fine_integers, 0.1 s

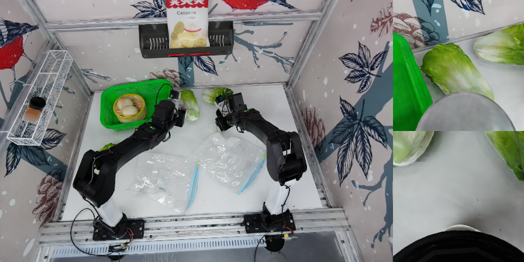R 456 -156 90, 51 28 -81, 51 -86 2, 62. L 458 48 188, 82 -32 -48, -36 -93 0, 48. Camera -141 -18 969, 53 -1 -85, -4 -100 -2
45623,-15649,9024,-27627,-7660,-8918,6194,45763,4767,18794,25058,-4660,14874,4781

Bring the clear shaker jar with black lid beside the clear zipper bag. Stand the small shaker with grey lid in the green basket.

45790,-14781,10233,-27129,-7802,-9258,2129,45857,4722,18397,25098,-4703,14857,313
